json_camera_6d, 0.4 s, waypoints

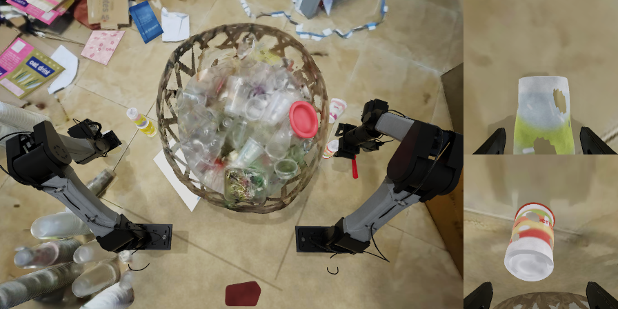R 419 -36 875, -14 23 96, -18 95 -25, 85. L -541 -54 965, -25 -19 95, 84 -52 12, 71. Camera 964, -1 -25 -97
{"right": {"position": [0.419, -0.036, 0.875], "rotation": [0.973, 0.213, 0.091, -0.185, 0.950, -0.251], "gripper": 0.085}, "left": {"position": [-0.541, -0.054, 0.965], "rotation": [-0.474, -0.829, -0.296, 0.843, -0.524, 0.119], "gripper": 0.071}}

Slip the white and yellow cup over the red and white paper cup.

{"right": {"position": [0.427, -0.048, 0.855], "rotation": [0.975, 0.205, 0.088, -0.184, 0.961, -0.204], "gripper": 0.086}, "left": {"position": [-0.536, -0.045, 0.981], "rotation": [-0.477, -0.836, -0.271, 0.843, -0.522, 0.127], "gripper": 0.070}}
